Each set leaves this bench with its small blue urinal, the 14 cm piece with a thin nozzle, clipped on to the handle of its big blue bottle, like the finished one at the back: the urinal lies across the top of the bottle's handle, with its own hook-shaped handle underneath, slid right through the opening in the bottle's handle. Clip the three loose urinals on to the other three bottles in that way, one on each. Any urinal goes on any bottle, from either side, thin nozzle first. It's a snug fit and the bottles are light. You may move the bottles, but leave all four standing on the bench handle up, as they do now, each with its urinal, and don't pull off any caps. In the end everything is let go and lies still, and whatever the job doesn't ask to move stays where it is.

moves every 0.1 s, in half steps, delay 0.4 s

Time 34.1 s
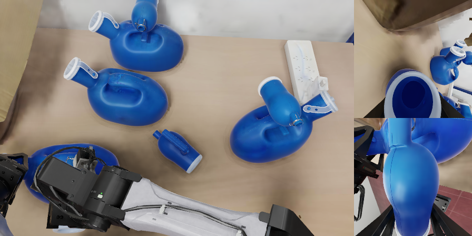C562 R456677285453588504588546505061 L422688314506568573548434558053

R478478500501494510490
R478478500501494508490
R480480500501494508490
R486488499501496506490
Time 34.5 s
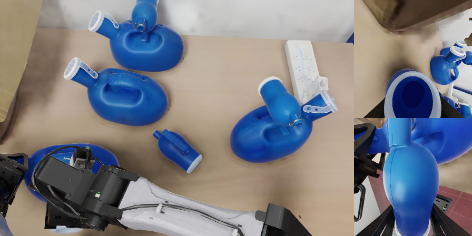C562 R455677285453588503588547507061 L422688314506568573548434558053

R496496498
hold
hold
hold
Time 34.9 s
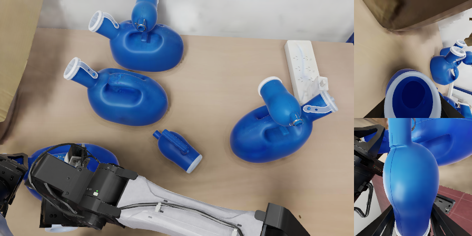C562 R452675285449586502586550509060 L422688314506568573548434558053

hold
R504502504506502501490 L500494502500496500490
R505502509512502503490 L500488504
R512502517525506507490 L501490508500486498490
R522502524537508510490 L501492512502476496490
R526490535549512513490 L503490510502472496490
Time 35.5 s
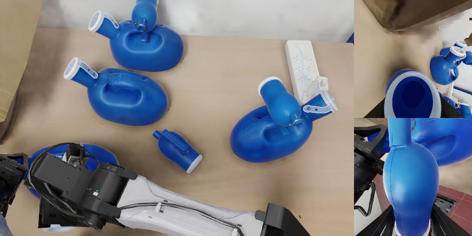C562 R452675285449586502586551509060 L422688314506568573548434558053

R525476547556514518490 L501486508507472495490
R522474553560516519490 L499490510507472493490
R520472554560516521490 L499492514509474493490
R520468554560516521490 L498492516511472493490
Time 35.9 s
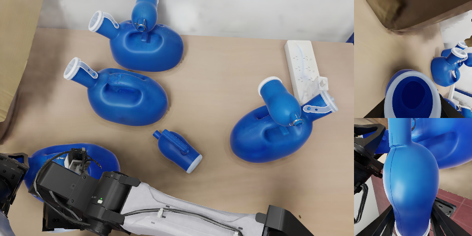C562 R454678285447584510584552514060 L422687314501570571546436562053

R520464556560518523490 L500492514513472493490
R515462548548516519490 L500494514513476491490
R516460542546516519490 L500490514513474491490
R516456540546516519490 L502488514513472491490
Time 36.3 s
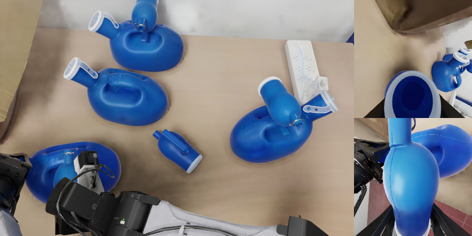C562 R458679290442574534581552526060 L422687314493571570540438568053

R520454538544516519490 L502486514513472491490
R516456538536516518490 L500494514515476492490
R510460535531514515490 L500502516515480490490
R511466531527514513490 L500506516517484490490
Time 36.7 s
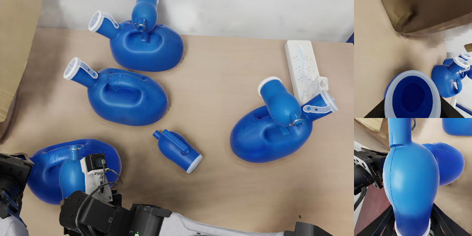C562 R459679293440565546580551532060 L422687314486571569535439571053

R513472530523512511490 L502510516515488490490
R514476524517512510490 L504510515513490489490
R514478520513510507490 L509510513511492487490
R514480516511510507490 L511508511509494487490
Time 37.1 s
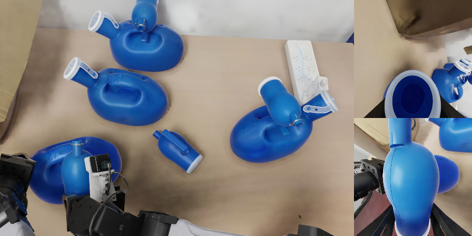C562 R460677297438556555578551537060 L422687314480571568531439573053

R516484516510510505490 L513508511510494485490
R517486514508510505490 L513508511510496485490
R517486514508510503490 L513508509510496485490
R515486512506508503490 L513508509510496485490
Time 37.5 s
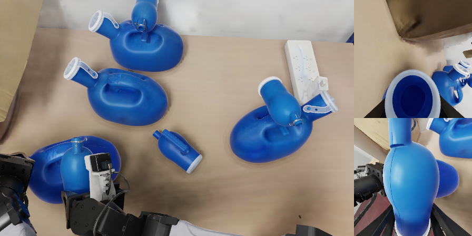C562 R459676298437552558577551538060 L421687314478569569530438572053

R509486509504506504490 L513508509510496485490
R506492505 L513508509510496485490
L513508509510496485490
L513508509510496485490
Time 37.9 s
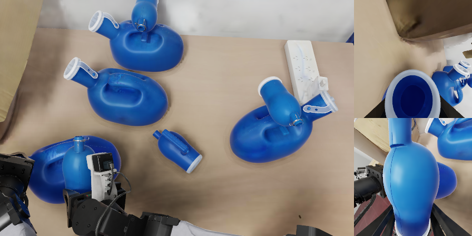C562 R460675299438550561578550538060 L421687314478569569530438572052

L513510509510496485490
L513508509510496485490
R498502498494496497490 L513506511509496489490
R496502498488494495490 L511504513509496491490
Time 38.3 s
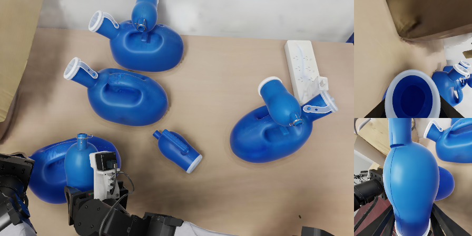C562 R461674299439548562578551537060 L421687314478569569530438572052

R495502493475486489490 L508502519510496497490
R491500491461482486490 L506500523512496501490
R487494489452478483490 L505502527514496503490
R486504478446474480490 L505506531518496502490
R493526469442472474490 L509506533520494500490
R498546462439470469490 L515506532522494498490
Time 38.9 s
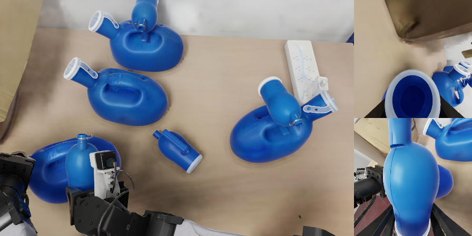C562 R461672301438555556578551536060 L421687315475568569534439572052

R503548458437470467490 L518504534523494494490
R502540460437470469490 L524504535523496490490
R504532458439472473490 L526502521520500486490
R507528454444472476490 L527494511520504484490
